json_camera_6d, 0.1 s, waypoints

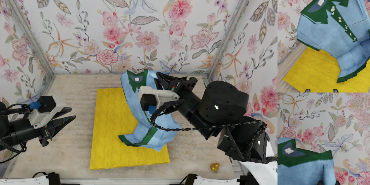R 57 -41 459, -55 -62 55, 26 -76 -60, 12. L -201 64 482, 69 -24 69, 56 78 -29, 24. Camera 877, 0 -64 -77
{"right": {"position": [0.057, -0.041, 0.459], "rotation": [-0.791, 0.188, -0.582, 0.260, -0.759, -0.598], "gripper": 0.012}, "left": {"position": [-0.201, 0.064, 0.482], "rotation": [0.468, -0.581, -0.666, 0.557, 0.779, -0.289], "gripper": 0.024}}

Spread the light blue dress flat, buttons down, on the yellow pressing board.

{"right": {"position": [0.057, -0.042, 0.458], "rotation": [-0.790, 0.189, -0.583, 0.259, -0.760, -0.597], "gripper": 0.008}, "left": {"position": [-0.192, 0.080, 0.481], "rotation": [0.382, -0.662, -0.645, 0.509, 0.733, -0.451], "gripper": 0.025}}
